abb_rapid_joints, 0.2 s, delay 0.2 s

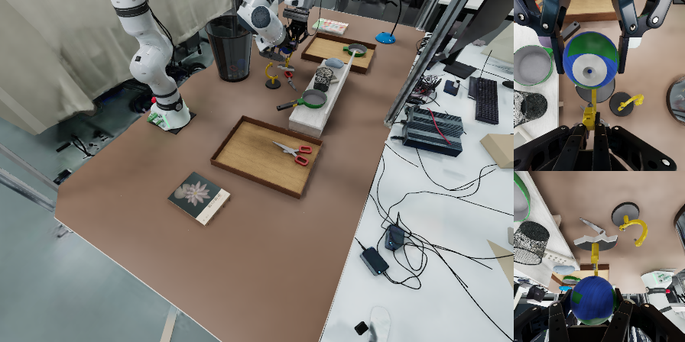R joints 21 -1 20 -132 76 144 71, 401 -60 278, 1 77 -64, -100 0 -2, 64. L joints -59 12 10 -113 -21 136 55, 401 15 238, -2 -30 -95, -100 0 2, 9. Camera 839 -1129 866, -29 49 -82, 87 49 -1
T_ROB_R: MoveAbsJ [20.8,-1.3,20.2,-132.4,75.7,143.8,71.4], vmax, fine, tool0;
T_ROB_R: g_MoveTo 64.3;
T_ROB_L: MoveAbsJ [-58.7,12.4,10.0,-113.2,-21.0,135.6,54.6], vmax, fine, tool0;
T_ROB_L: g_MoveTo 9.0;

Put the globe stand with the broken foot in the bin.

T_ROB_R: MoveAbsJ [20.5,-2.2,19.7,-133.1,75.0,142.9,71.8], vmax, fine, tool0;
T_ROB_R: g_MoveTo 23.9;
T_ROB_L: MoveAbsJ [-58.8,11.1,10.1,-114.2,-20.6,135.1,53.8], vmax, fine, tool0;
T_ROB_L: g_MoveTo 0.0;
